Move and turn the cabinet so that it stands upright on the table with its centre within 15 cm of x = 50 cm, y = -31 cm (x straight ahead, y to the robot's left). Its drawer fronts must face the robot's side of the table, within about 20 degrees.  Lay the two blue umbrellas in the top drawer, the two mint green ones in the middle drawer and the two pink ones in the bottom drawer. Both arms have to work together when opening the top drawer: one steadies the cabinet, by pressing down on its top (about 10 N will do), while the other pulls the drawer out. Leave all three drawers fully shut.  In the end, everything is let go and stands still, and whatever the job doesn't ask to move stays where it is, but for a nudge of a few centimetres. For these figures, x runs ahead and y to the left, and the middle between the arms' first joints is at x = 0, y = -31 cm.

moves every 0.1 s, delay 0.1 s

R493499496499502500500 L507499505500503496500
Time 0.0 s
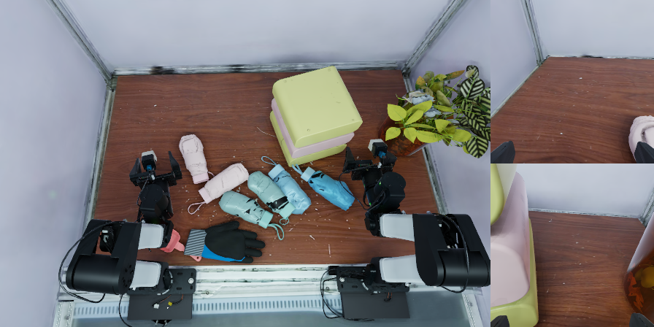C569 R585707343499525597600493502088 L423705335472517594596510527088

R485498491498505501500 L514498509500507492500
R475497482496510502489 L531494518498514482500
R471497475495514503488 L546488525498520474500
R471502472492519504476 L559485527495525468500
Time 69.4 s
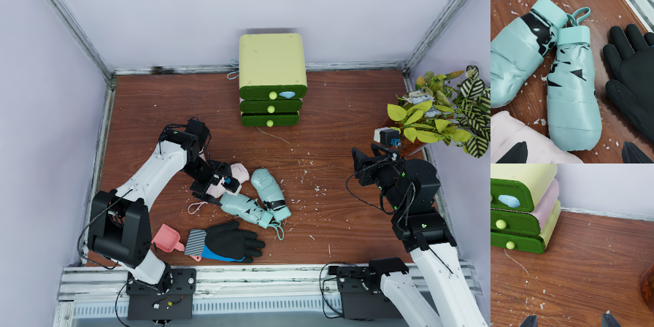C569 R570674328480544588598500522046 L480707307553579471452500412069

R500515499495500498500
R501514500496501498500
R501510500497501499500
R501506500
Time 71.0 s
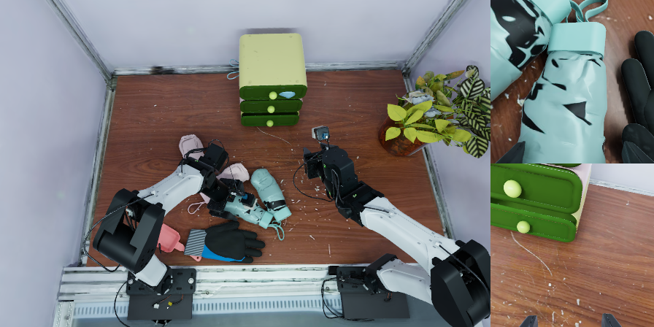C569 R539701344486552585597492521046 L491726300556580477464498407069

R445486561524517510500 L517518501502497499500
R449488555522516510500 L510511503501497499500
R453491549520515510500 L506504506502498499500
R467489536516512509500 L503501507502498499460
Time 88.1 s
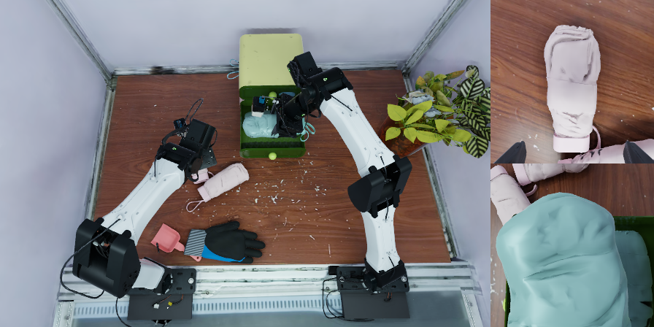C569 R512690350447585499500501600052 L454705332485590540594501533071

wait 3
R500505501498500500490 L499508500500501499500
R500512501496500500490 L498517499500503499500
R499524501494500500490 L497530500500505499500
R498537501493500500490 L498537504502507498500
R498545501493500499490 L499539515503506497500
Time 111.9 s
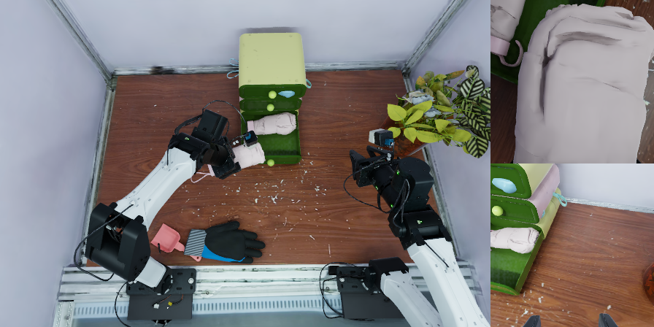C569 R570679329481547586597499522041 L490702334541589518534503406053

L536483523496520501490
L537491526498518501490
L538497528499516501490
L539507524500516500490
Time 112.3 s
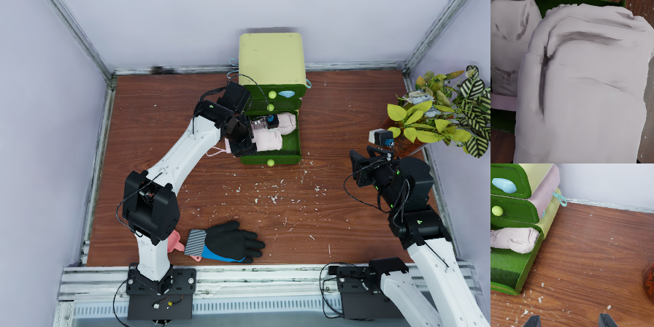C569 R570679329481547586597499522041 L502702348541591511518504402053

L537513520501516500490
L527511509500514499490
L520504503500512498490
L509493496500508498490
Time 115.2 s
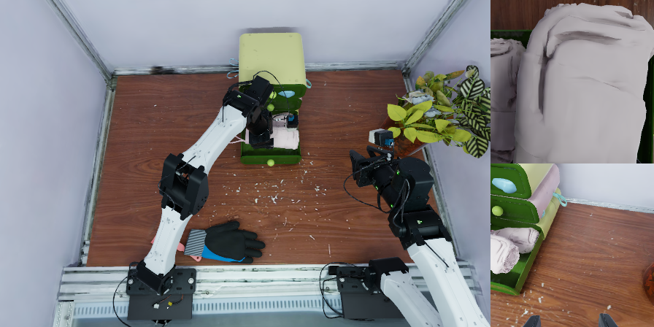C569 R570679329481547586597499522041 L513715352541591502501502400053

L504523509504500498490
L505517511505500497490
L504517509504500498490
L502518506503500499490
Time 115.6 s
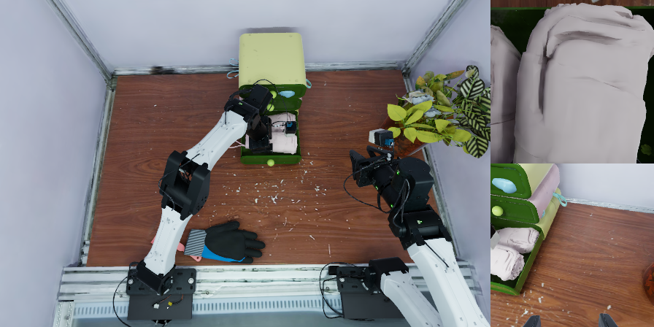C569 R570679329481547586597499522041 L514722353542591504501504400053

L502517506
R492506501 L501513505
R483513503500501500500 L501509505
R463528504501503500500 L501508505501500500514
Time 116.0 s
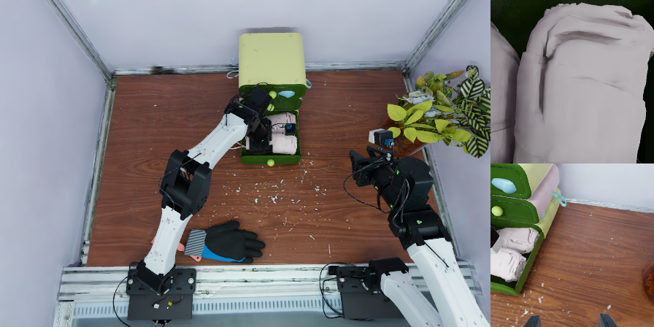C569 R568679329480547586597499523041 L514724354543590505501505400053

R449544504501506500500 L500508504501500500512
R444552504504510501500 L500508505500500500511
R448549506508515502500 L499508505
R454541508513518503500 L498509503
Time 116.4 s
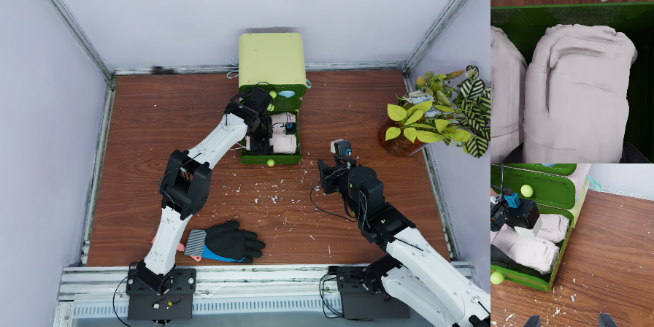C569 R546699327479552583596496527041 L515724355544590507501507400064

R455530510517519505500 L497509502
R455523511520519507500 L493502501
R455522510520519508500 L488494500
R454516510521518510500 L479476499
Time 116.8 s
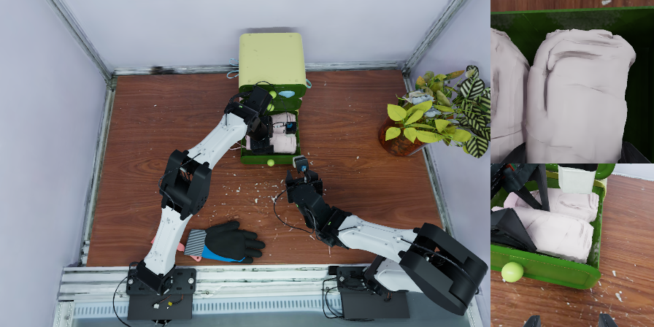C569 R528716326489545589598490517041 L515723355544589507500507400064

R453513510521517511500 L472459497
R468508510517514510500 L468448496499497501500
R482505510513512508500 L470447494500495500500
R498498519508509506500 L467457487500487499505
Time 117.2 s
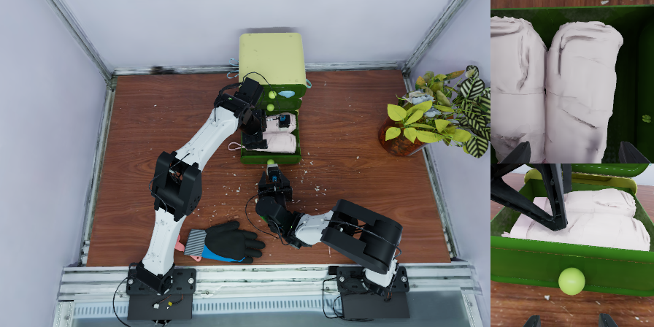C569 R513722329496531595600496506041 L507709356545589510503509400064

R503497527505507503500 L464470481499480497505
R505500530503504501500 L460481477499473495507
R507505530501502498500 L462483485502468493505
R503510533499499496500 L463483491507464490507
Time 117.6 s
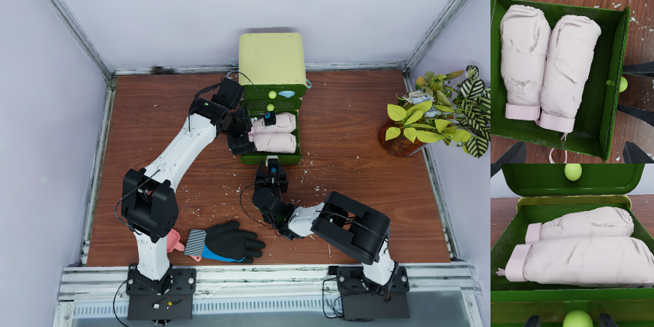C569 R513719337500525597600502499041 L497699347547587516519508402071

R501510539499498496500 L462482493510461489505
R500509549499498496500 L460481494512459487507
R500510554498498496500 L459477497514458486505
R500510555498497496500 L459475499515458485508
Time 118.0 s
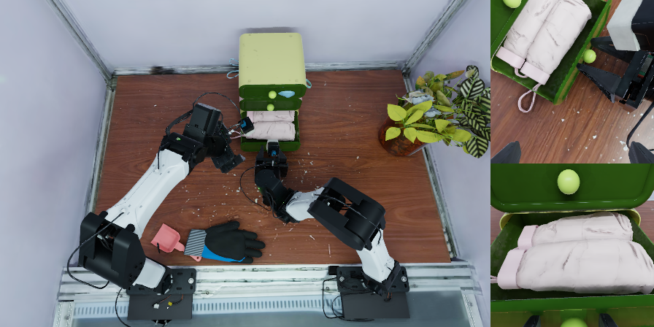C569 R513719354501524597600503498041 L484692336547578542555511417081

R500511556498497496500 L458474500515458485505
R500514549497497495500 L456475499515457484500
R499516543496496494500 L454476498514457484500
R499518531495496494500 L454480496513459484500
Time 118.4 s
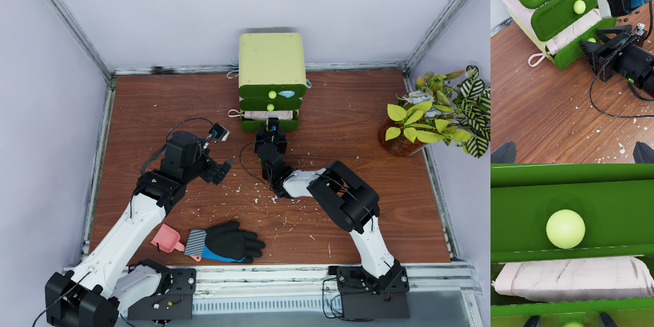C569 R513718373502523597600504498041 L472684329538563568583510444086

R499519523495496494500 L456482495512461484500
R499519517496497495500 L464489499510468487500
R499519514496497495500 L472494501507475490500
R500519509496498495500 L482499506504482495500
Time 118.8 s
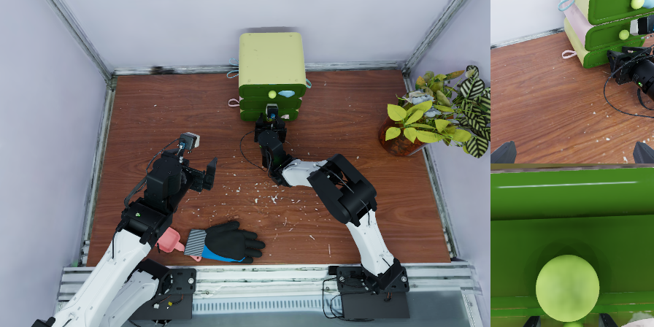C569 R513718379501523597600503498041 L462678325525550583596501471086

R501519507496498496500 L488502507502488498500
R502518505496498496500 L492503507501491499500
R503518504496498496500 L494504507501493500500
R503518494496498497500 L494505506500494501500
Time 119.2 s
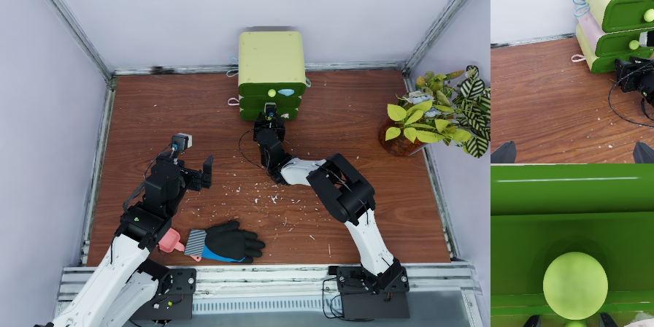C569 R512718380501523597600502498041 L460678326521548585597499477086

R503518484496498497500 L495505506500495501500
R505516473496498497500 L496506505500496501500
R507510464497498497500 L497505504500497501500
R519483461497497499513 L498503502
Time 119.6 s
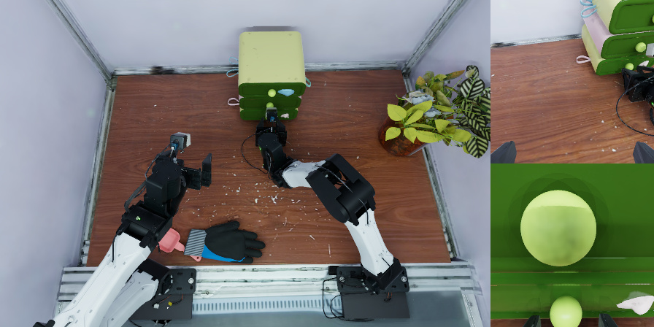C569 R516726374501530595600496500041 L459679327517548586598499481086

R528457460498496502513
R542442461496494503516
R547444460493492502510
R554459458489491499515
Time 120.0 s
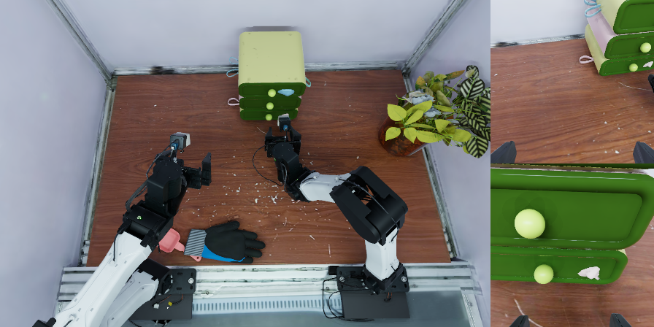C569 R527707362496530595600500504063 L458679327516548586598500482086

R554474454485490497510
R552483450484488495515
R551487449483487494511
R552489449484487494510
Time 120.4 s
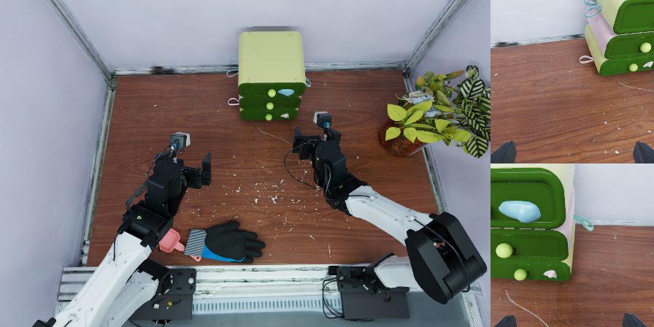C569 R547689350490535593599503510082 L458679327516548586598500482086

R551491449484487493505
R545498448485488493500
R539504448486488493500
R523513457487488494500
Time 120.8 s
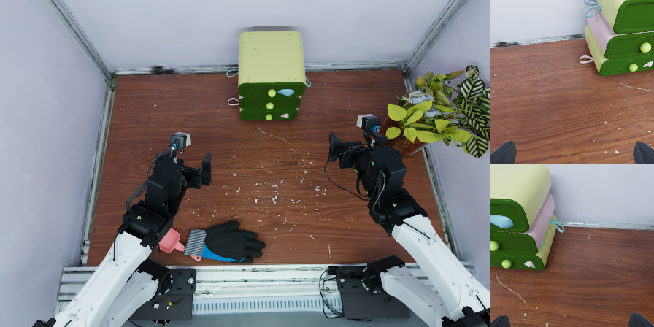C569 R567675337488537592599501512086 L458679327516548586598500482086

R511518466488489496500
R499522479489490497500
R494521487490492498500
R494517492493494498500
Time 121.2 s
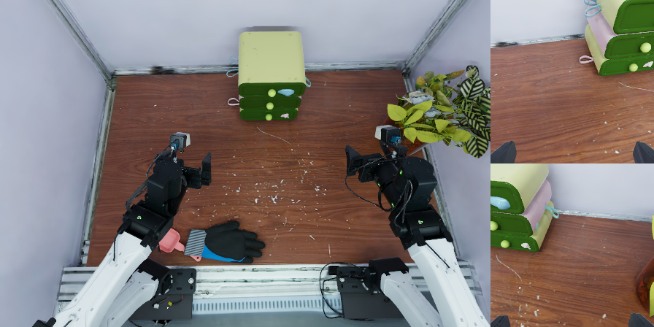C569 R572676330483544588598500518086 L458679327516548586598500482086

R495513495495496498500
R496509497497497498500
R497508497498497499500
R497507498498498499500
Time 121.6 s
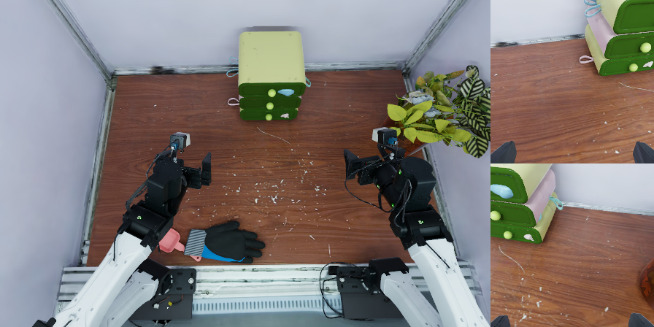C569 R571678329482546587598500520086 L458679327516548586598500482086

R498507498
R499506499
R499506499
R499504499
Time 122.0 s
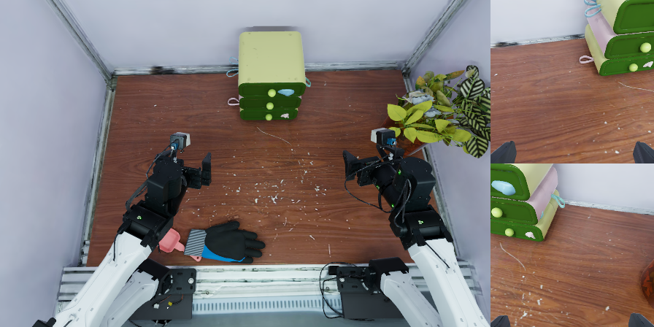C569 R571679329481547586598499521086 L458679327516548586598500482086

R500503500
hold
hold
hold
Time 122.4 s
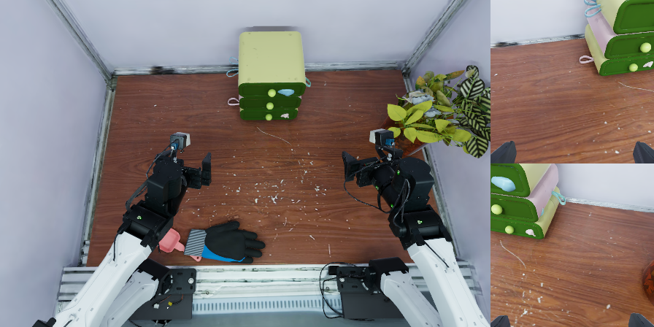C569 R571680329481548586598500522087 L458679327516548586598500482086

hold
hold
hold
hold
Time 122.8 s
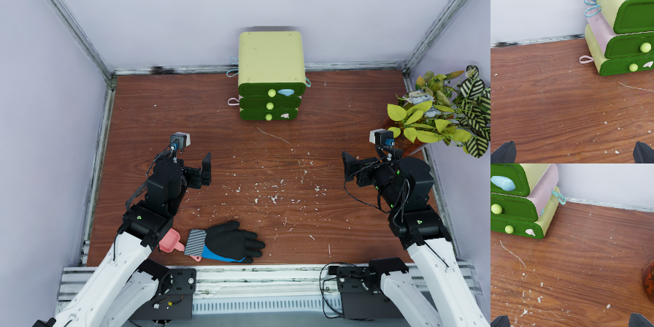C569 R571680329481548586598500522087 L458679327516548586598500482086

hold
hold
hold
hold
